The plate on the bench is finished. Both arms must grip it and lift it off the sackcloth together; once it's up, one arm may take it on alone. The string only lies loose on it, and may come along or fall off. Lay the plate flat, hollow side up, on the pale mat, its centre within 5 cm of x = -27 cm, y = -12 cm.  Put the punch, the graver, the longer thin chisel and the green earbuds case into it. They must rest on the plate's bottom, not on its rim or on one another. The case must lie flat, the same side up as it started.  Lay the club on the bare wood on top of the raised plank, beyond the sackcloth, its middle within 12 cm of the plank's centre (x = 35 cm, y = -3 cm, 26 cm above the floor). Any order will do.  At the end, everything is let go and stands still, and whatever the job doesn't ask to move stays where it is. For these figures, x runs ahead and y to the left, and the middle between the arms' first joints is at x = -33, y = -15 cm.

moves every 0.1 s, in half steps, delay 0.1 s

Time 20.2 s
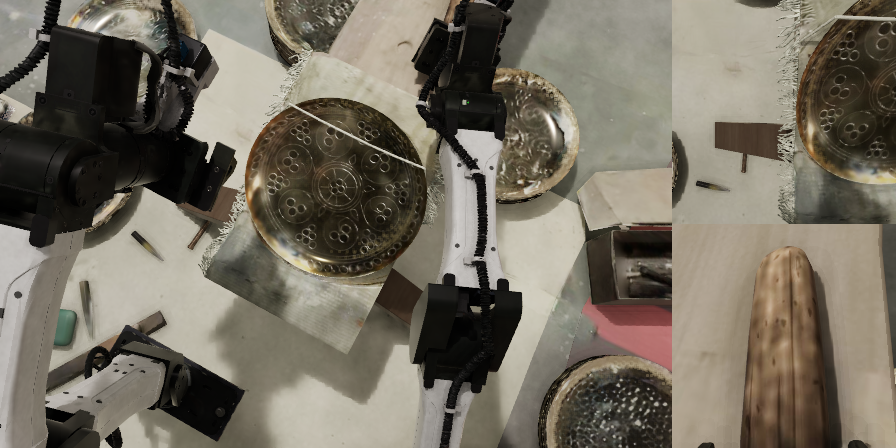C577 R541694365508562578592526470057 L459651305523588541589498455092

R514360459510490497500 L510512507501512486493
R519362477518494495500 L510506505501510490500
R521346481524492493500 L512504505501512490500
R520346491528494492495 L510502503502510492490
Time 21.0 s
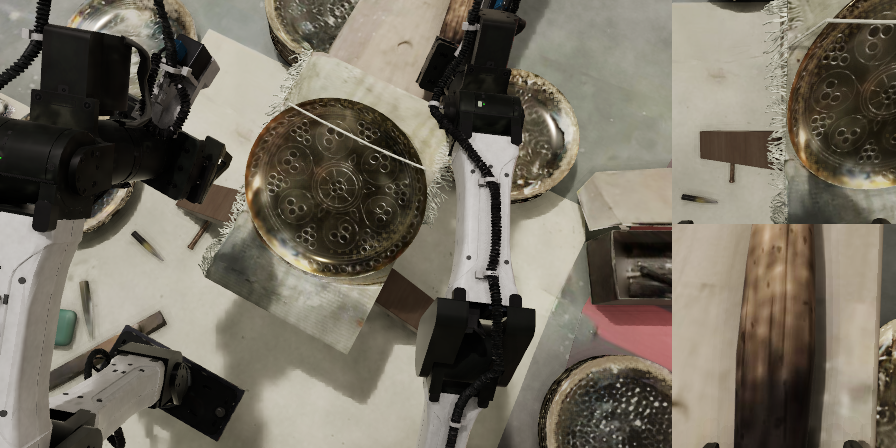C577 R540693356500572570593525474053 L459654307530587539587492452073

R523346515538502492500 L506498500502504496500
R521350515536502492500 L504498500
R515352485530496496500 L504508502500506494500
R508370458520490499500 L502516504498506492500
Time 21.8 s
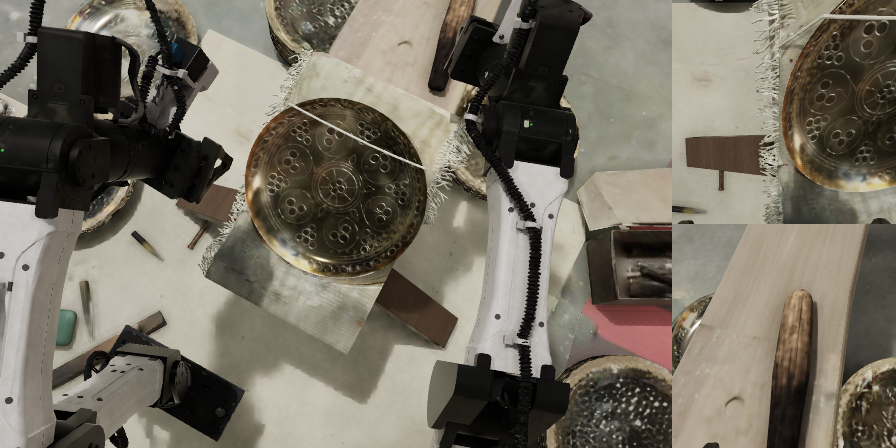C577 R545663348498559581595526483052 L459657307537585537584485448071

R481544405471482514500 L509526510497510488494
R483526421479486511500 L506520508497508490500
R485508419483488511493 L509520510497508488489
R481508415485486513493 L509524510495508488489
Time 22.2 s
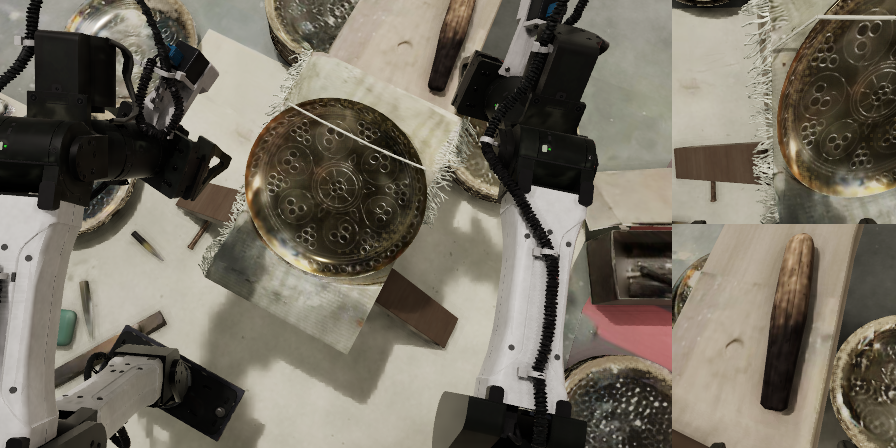C577 R544665337491566575595529486046 L460660308543583535582481446061

R478520401479486515500 L507530510493510486494
R481524421481488513500 L506524508493508490500
R479526421481488513494 L506524508495510488490
R473534415479488515494 L508524508495510488490
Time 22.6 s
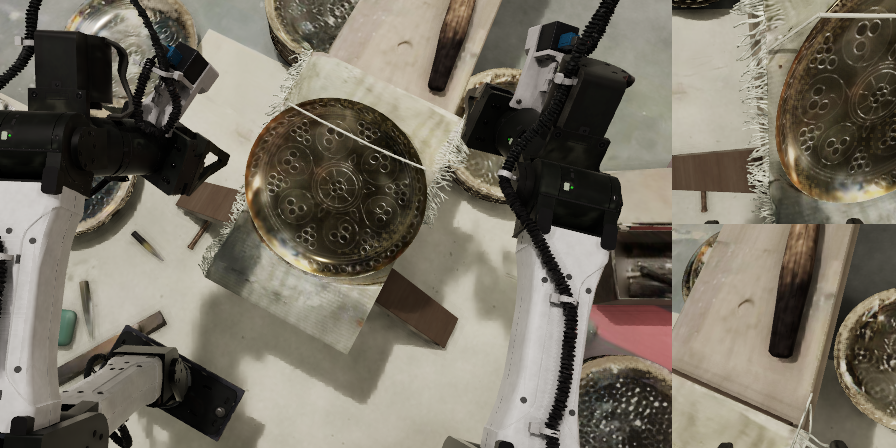C577 R544662325485568572594532489040 L460663310548582532579476444050

R470540400475486517500 L508530508495510486494
R475534417479490515500 L508526506493508488500
R471534419481490515494 L508524506495508488489
R465544416479488517494 L508524506495510486489
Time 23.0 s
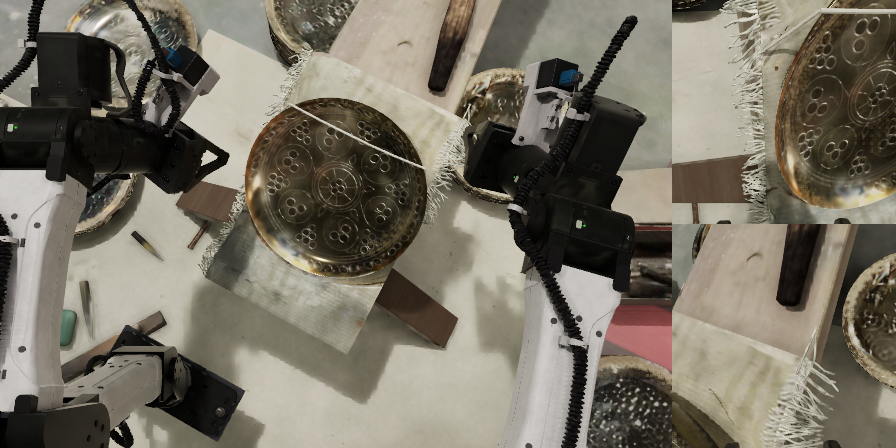C577 R542663313479571567593536491035 L460667311553579530576471441040

R460554402475486519500 L508530506493510484494
R468546422477490517500 L506526504493508486500
R464550424477490515500 L508524504493508486500
R458554426477490515500 L508522504495508486500
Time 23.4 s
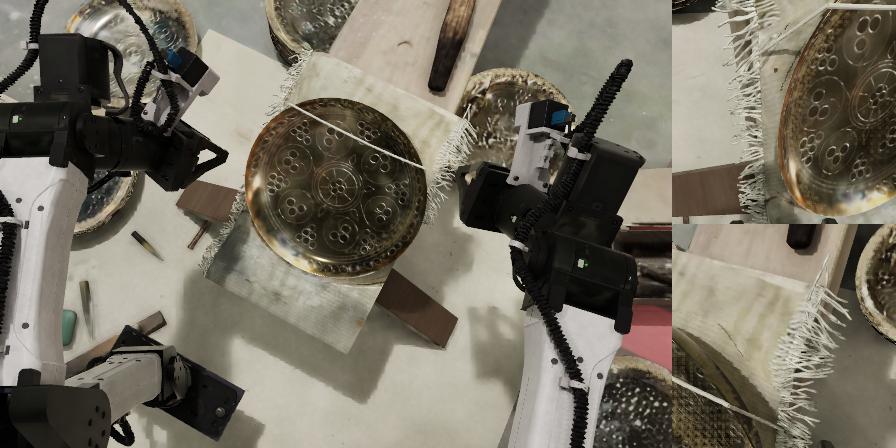C577 R539666302473574562591540492031 L460671312558577527572466439033

R454564423475490517500 L508524502493510486500
R458558430477490515500 L508526502493508488500
R467544448483492513500 L508518500493506490500
R469540456483492513500 L508514498496506492500
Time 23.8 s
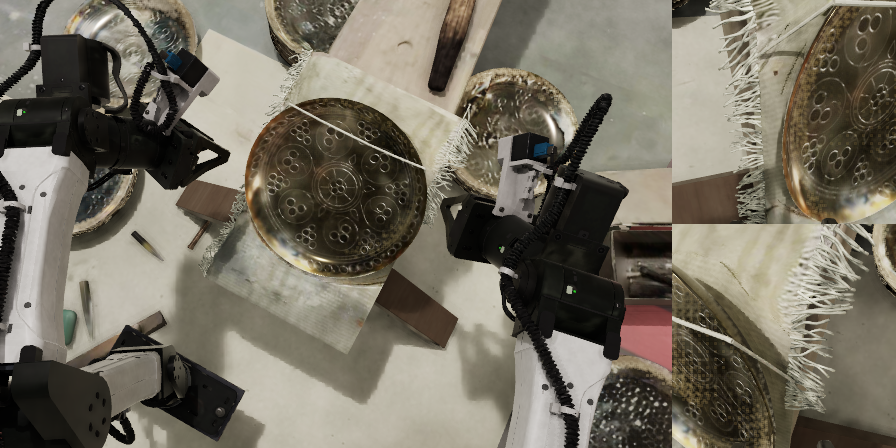C577 R535671293468576556590543493031 L461674313563574525568463437033

R470540458483494513500 L508512498494504492500
R470542458483494513500 L506516496494504492500
R472540460483494511500 L506516496492504492500
R474536463485494511500 L504514496492504492500
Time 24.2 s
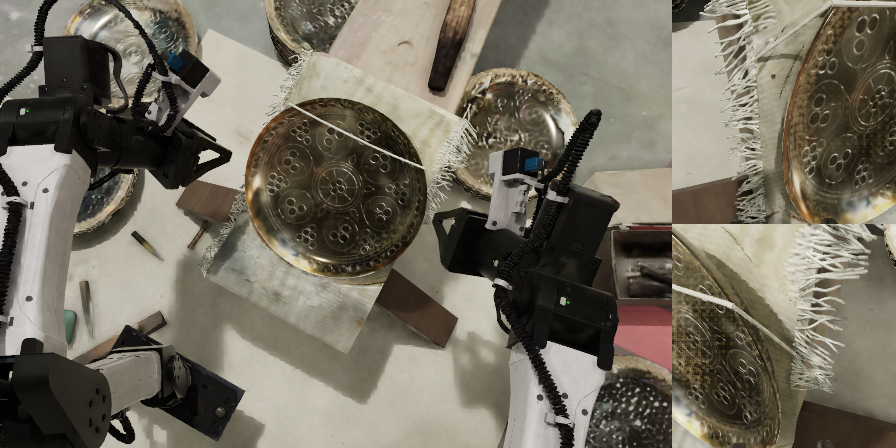C577 R533674289465577554589545493031 L461675313565572524566462435033

R474534465485494511500 L506512496492504492500
R472536464483494511500 L506512496492502492500
R472534466483496511500 L506512494492502492500
R474534467484496509500 L506512494492502494500
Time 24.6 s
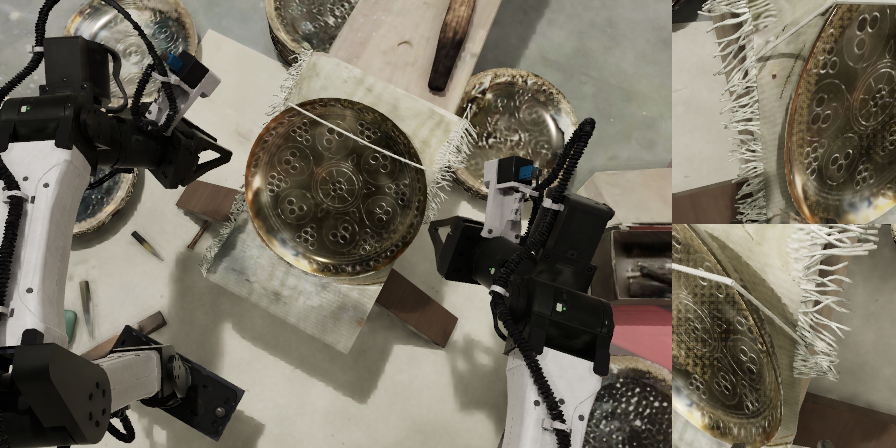C577 R532675287464577553589546494031 L461676314566571523565461435033

R476530469484496509500 L506510494492502494500
R476528473484496509500 L506510494492502494500
R479526477486496509500 L506508494492502496500
R479526477486496509500 L504510494490502497500
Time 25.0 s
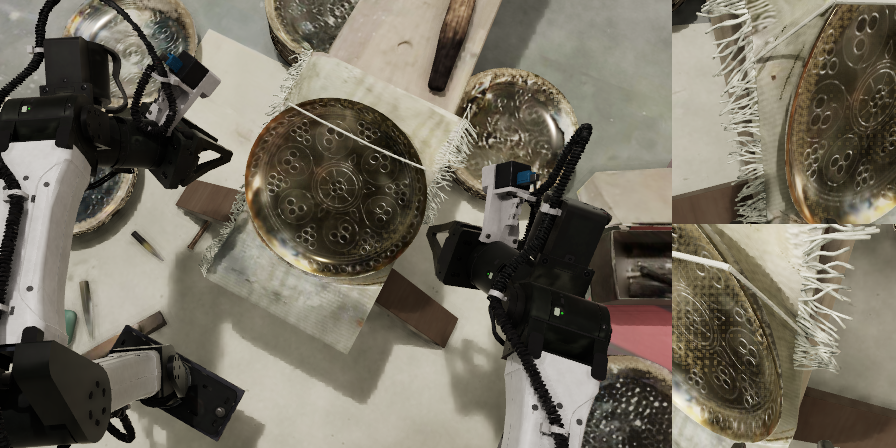C577 R531676286464577552588546493031 L461676314567571523564461434033

R479526477486496509500 L504508492492500496500
R479526477486496509500 L504504492494500496500
R481522481486496509500 L502498494
R487516487490498507500 L502498494
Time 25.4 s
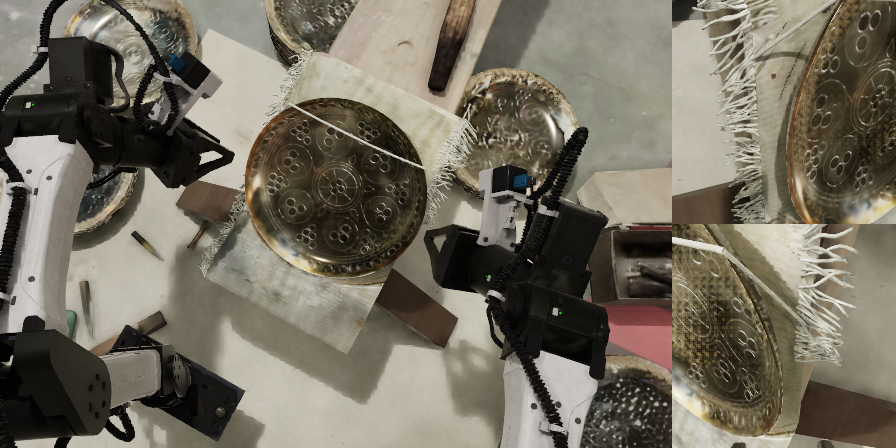C577 R530678285462578550588548492031 L461677314568570521563459435032

R492510494494498504500 L500498496
R496508498 L500500496
R498506500 L500500496
R498506502
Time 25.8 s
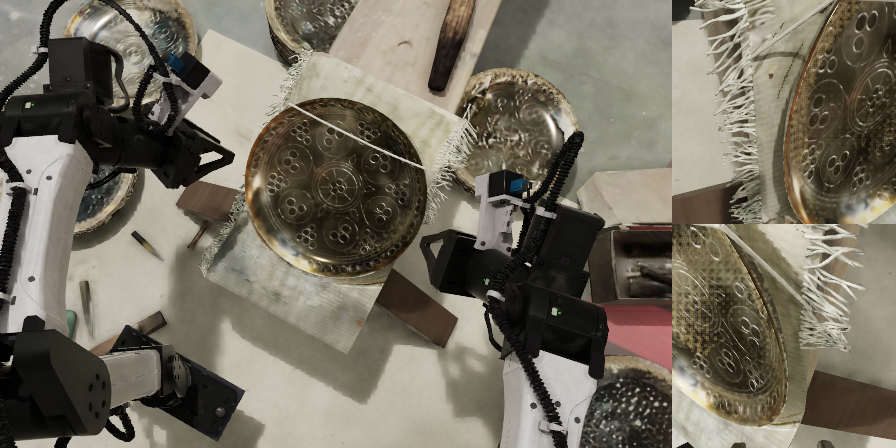C577 R529678283460578548587549492031 L462677314568570521563458435032

R500506502
R500506502
R500506502
R500506502
R500506502
R500506502
R502504502
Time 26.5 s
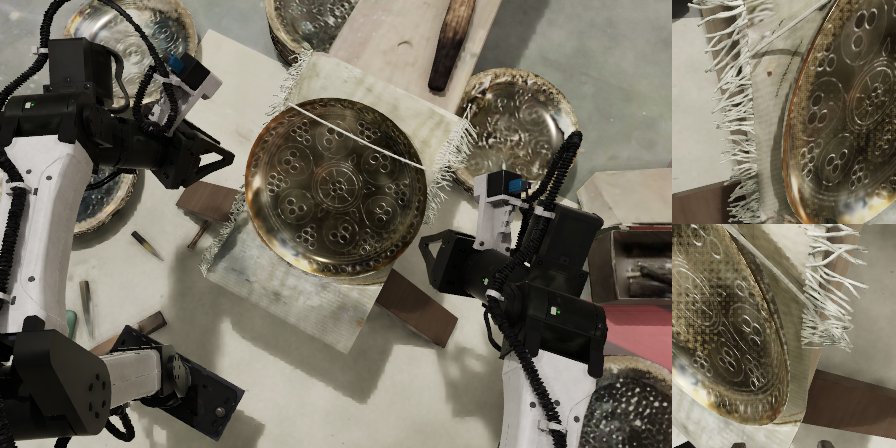C577 R529679283460578547586550492031 L462677313568570521563457435032

hold
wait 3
R493514510 L512512505
R485526521 L527526509
R480536529 L535534514
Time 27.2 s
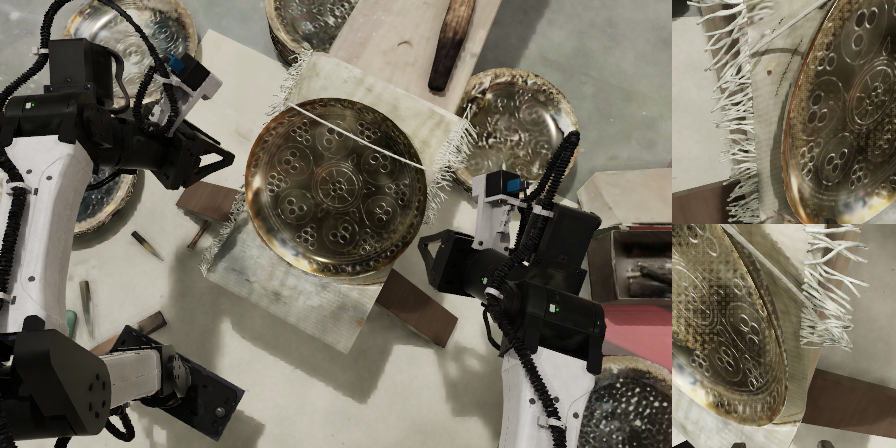C577 R528680283459579546586550492031 L462678313568570520563456436032

R484534535 L537532520
R492524535504506500500 L532526526506500504500
R500514532506508498500 L522520527506498504500
R504510528506508498500 L518520527506498504500
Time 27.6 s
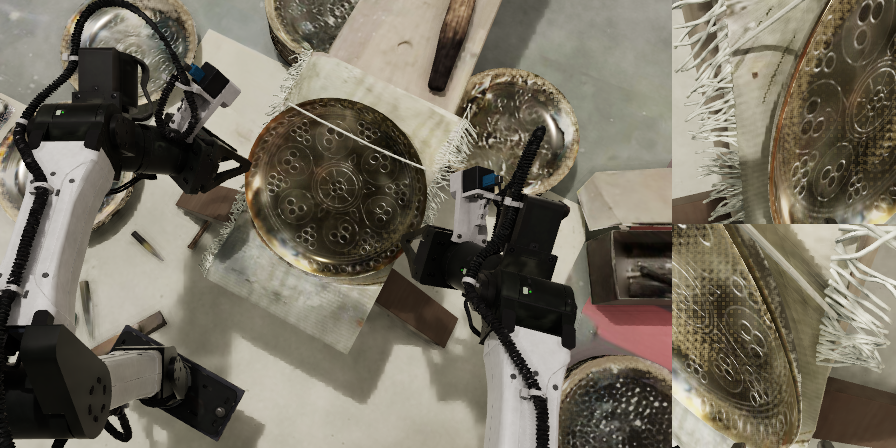C577 R524686286457579544586551494031 L467682313569570518562454436032

R503510526506508496500 L515524523504498504500
R503512524504506496500 L515526521504498506500
R501512524504506496500 L515526521504498506500
R503514522502506496500 L515524521504498506500
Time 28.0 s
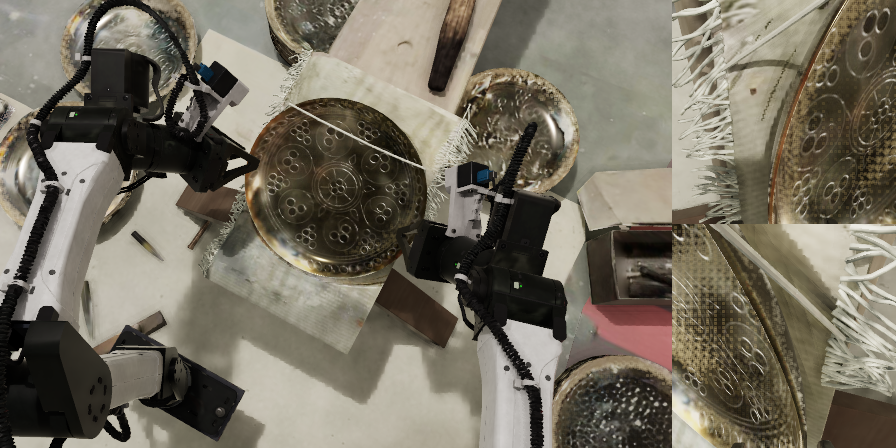C577 R522688288456578545586551494031 L469684314570569519562454436032

R503512522502508496500 L513526521504498506500
R507508518502508496500 L509522520504498506500
R509504516504508496500 L505518518504498506500
R511502511504508496500 L503514518504498508500
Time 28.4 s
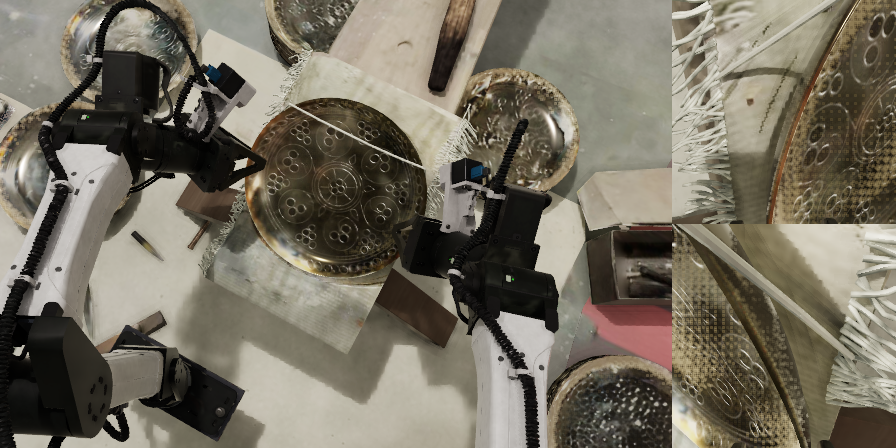C577 R521689289456578545586551494031 L471686314570569519562454436032

R511502511502508496500 L503514516504498508500
R511498511502506496500 L501514514502498508500
R511498511502506496500 L501514514502500506500
R509498512502506498500 L501512512502500506500
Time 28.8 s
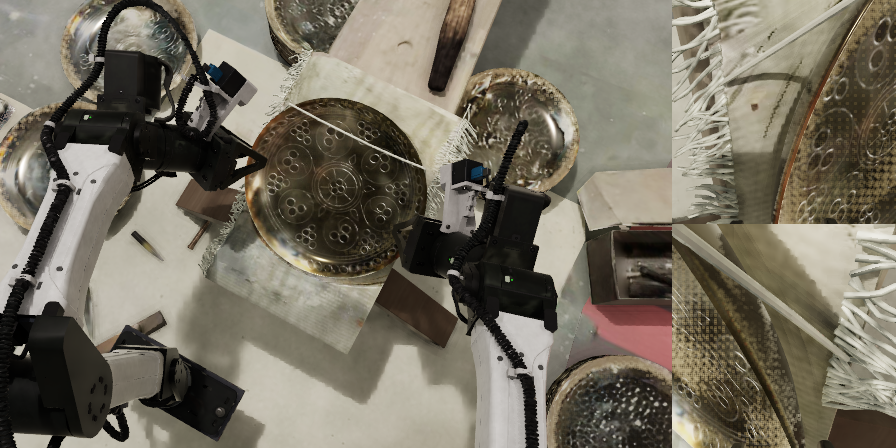C577 R522690290457578545586551494031 L471686315569569520563455436032

R507496510 L501506510
R504496508 L500500506
R502496504 L500498504
R502496502
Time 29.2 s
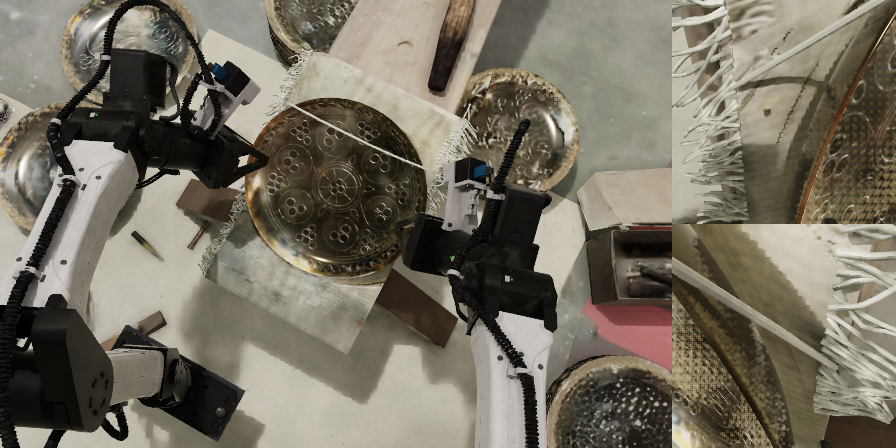C577 R523690291459578546586550492031 L471688316568571520564457436032

R500496502
R500496502
R500496502
R500496502
R500496502
R500496502
R500496502
R500496502
R500496502502500500469 L500496500500500500468
R500498502502500500469 L500498500500500500468
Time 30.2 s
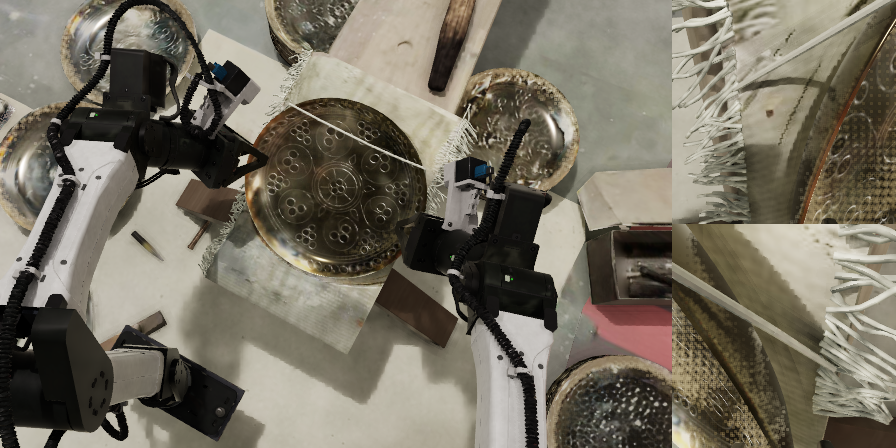C577 R523690291459578546586550492021 L471688316568571520564457436023

R500498500502500500488 L500498500500500500487
R498498500500502502495 L494500504
R498496500500502502495 L494500504
R498498500500502502495 L494500504
R500478502 L496480506
R502460506 L498462508
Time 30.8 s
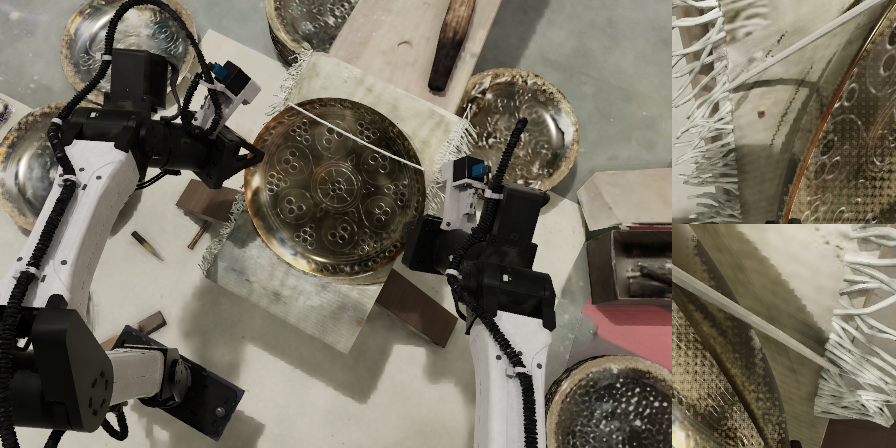C577 R522690291459579546587549493005 L472687316569570519564455437005

R502432504 L498436508
R502408504 L500414508
R500400498 L500408502
R499404490 L498412494
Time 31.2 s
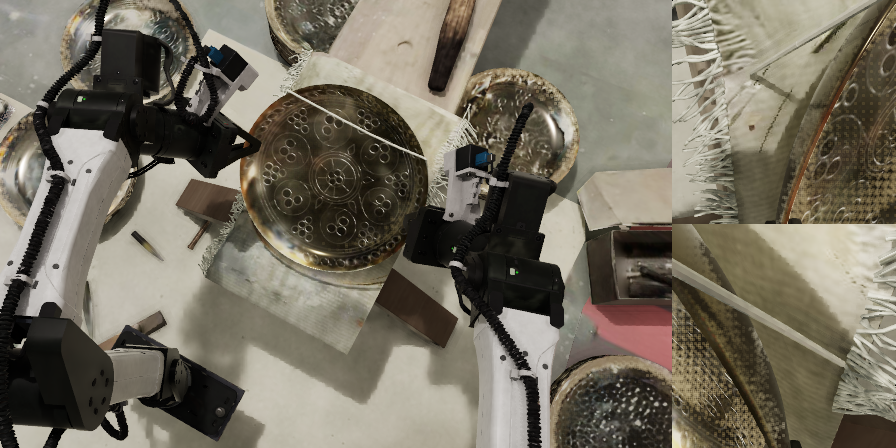C577 R522682292459578547587549494005 L472678318568571520564456437005

R499432486 L497444490
R497458484 L497470490
R497478486 L499488490
R499480490 L500490494
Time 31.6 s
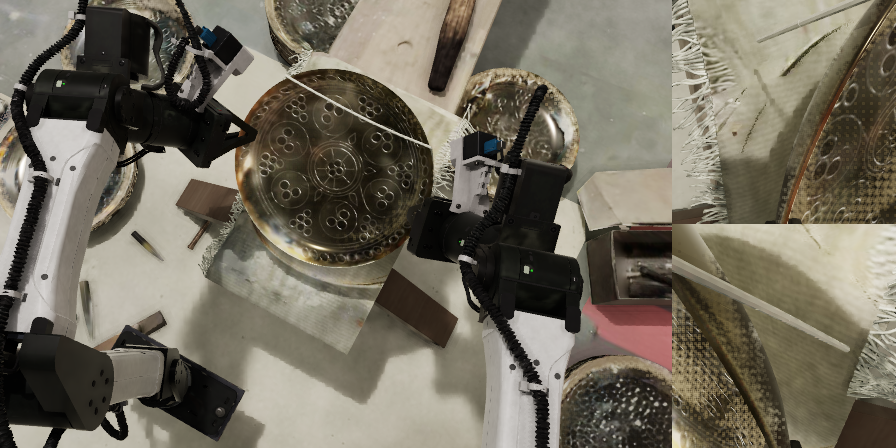C577 R522675292459579546587549494005 L471671317567571519564456438005

R500478494 L502486498506502498496
R500476496 L502486500508502498496
R500478498 L502486502508502498496
R500478498 L502486502508502498496
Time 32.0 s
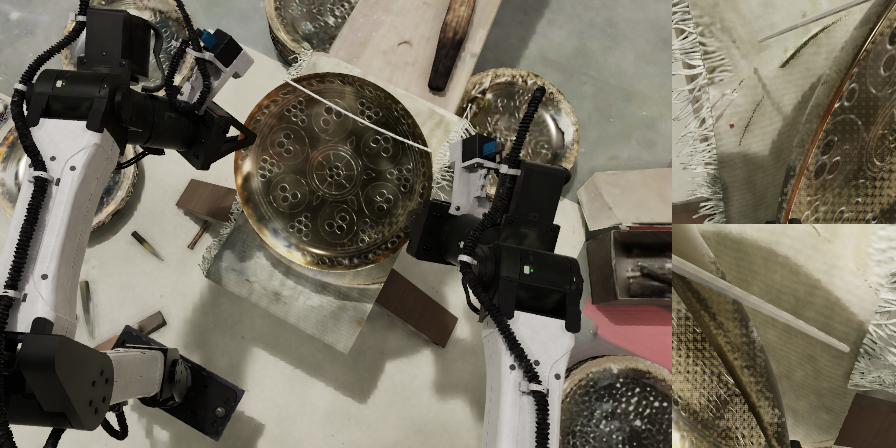C577 R522675291459580545587548493005 L471671316567572518565455438005

R500480500 L502486504508502498496
R500482500 L502488504508502500496
R498484500 L502488504508502500496
R498484500504502504495 L500490504508502500496
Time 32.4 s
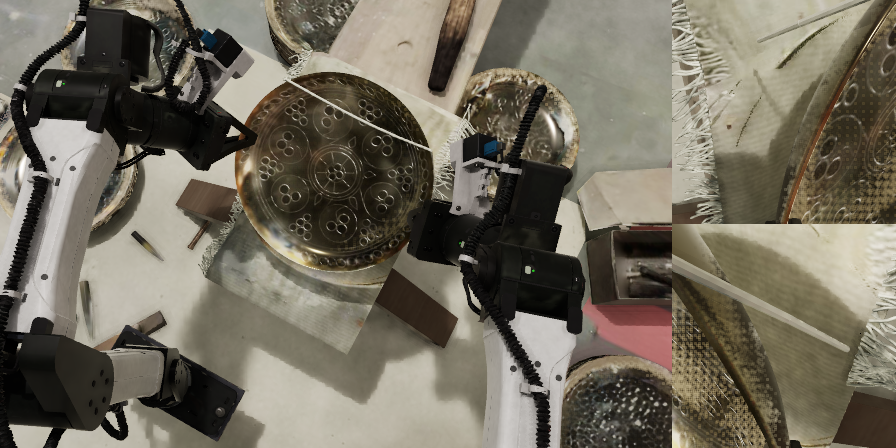C577 R522674291460580545587548493005 L471671316568571518564455438005

R498486500 L500490504508502500496
R498488502 L500492504506502500496
R498490502 L500496504
R498494502 L500498504
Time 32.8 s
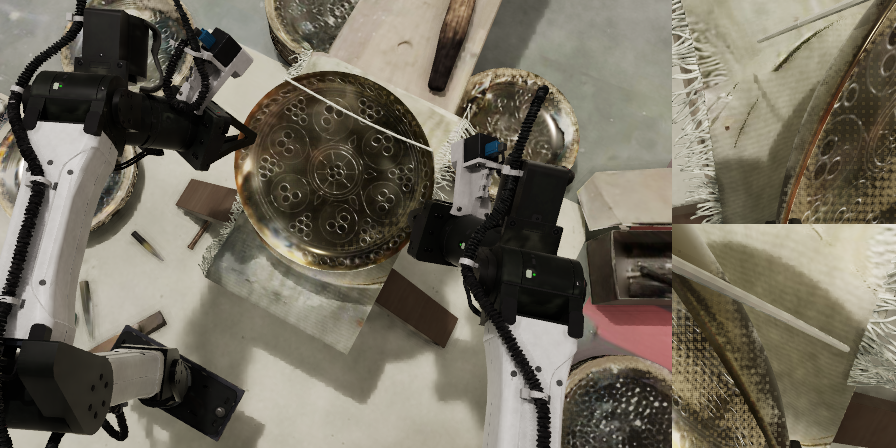C577 R522673291460580546588548493005 L472670316568571519564455438005

R498496502
R498496502
R498496502
R498496502
R498496502
R498496502
R498496502
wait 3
L500502502502500500526
L500502502502500500526
